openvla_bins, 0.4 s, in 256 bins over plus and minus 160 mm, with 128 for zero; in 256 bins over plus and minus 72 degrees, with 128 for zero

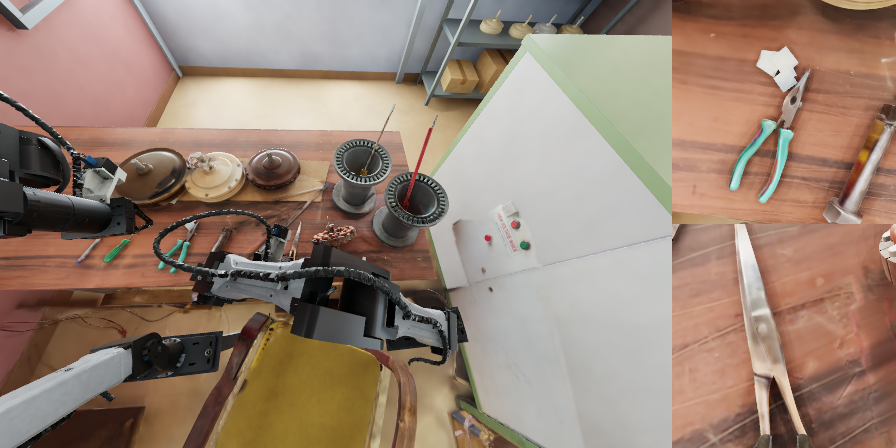R -136 102 569, 29 -12 95, 93 28 -25, 13. L -428 -1 433, -10 11 99, 98 -13 11, 33. Camera 588, 5 -42 -91

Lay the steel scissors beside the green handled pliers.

187 118 70 123 94 97 31 212 146 150 131 133 137 94
